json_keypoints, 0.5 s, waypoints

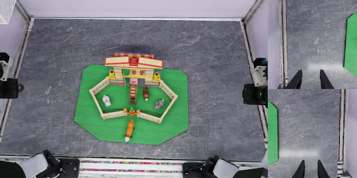R 262 -408 186, 36 -1 -93, -2 -100 0, 23. L 266 415 196, 41 0 -91, 0 -100 0, 32. Camera -1 -28 863, 38 3 -93, 3 -100 -2
{"right": {"points": [218.6, -407.2, 297.9, 262.0, -386.5, 185.9, 261.2, -429.1, 185.9]}, "left": {"points": [217.0, 414.9, 305.6, 266.3, 388.5, 196.3, 266.2, 440.7, 196.1]}}

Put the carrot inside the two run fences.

{"right": {"points": [218.6, -408.8, 306.8, 267.7, -386.6, 197.3, 268.0, -430.5, 197.4]}, "left": {"points": [217.0, 415.1, 305.7, 266.3, 388.4, 196.3, 266.2, 441.3, 196.1]}}
